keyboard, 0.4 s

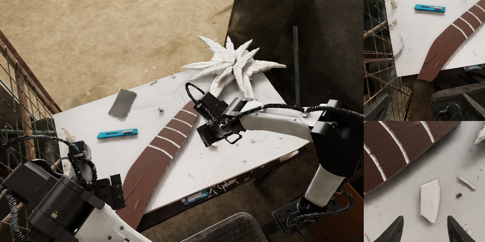R 98 818 412, -16 95 25, 88 2 48, 58. L -193 593 154, -9 91 40, 97 0 23, 93. Camera 873, 0 87 50, 100 0 0

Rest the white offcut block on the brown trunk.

R> d1 s1
